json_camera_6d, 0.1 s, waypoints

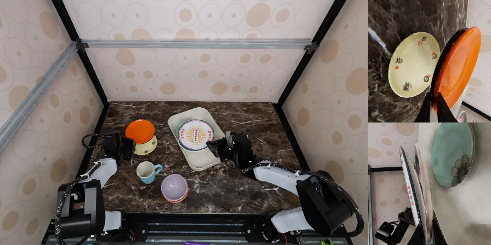R 117 103 860, -68 -23 70, 33 76 57, 12. L -252 106 912, 18 -18 97, 21 -95 -21, 10. Camera 874, 0 -63 -77
{"right": {"position": [0.117, 0.103, 0.860], "rotation": [0.661, -0.612, 0.434, 0.327, 0.756, 0.568], "gripper": 0.012}, "left": {"position": [-0.252, 0.106, 0.912], "rotation": [-0.963, -0.237, 0.131, 0.206, -0.955, -0.215], "gripper": 0.010}}

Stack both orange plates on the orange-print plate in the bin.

{"right": {"position": [0.107, 0.034, 0.903], "rotation": [0.909, -0.331, 0.253, 0.170, 0.849, 0.501], "gripper": 0.000}, "left": {"position": [-0.253, 0.106, 0.912], "rotation": [-0.963, -0.235, 0.133, 0.202, -0.954, -0.221], "gripper": 0.001}}
